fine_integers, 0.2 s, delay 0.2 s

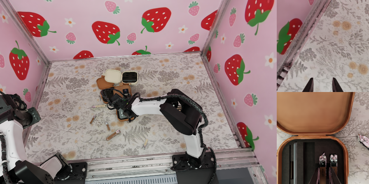R 292 -5 31, 48 4 -87, 10 -99 1, 16. L 221 444 162, 46 25 -85, 47 -88 0, 29. Camera -136 -45 849, 56 -2 -83, -7 -100 -2
29156,-506,3146,-30198,-1610,-7803,1631,22063,44403,16158,-28143,-7054,-8010,2907

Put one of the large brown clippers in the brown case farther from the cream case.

28853,-2497,7257,-30363,-2318,-6830,1708,22072,44408,16167,-28143,-7030,-8015,2911
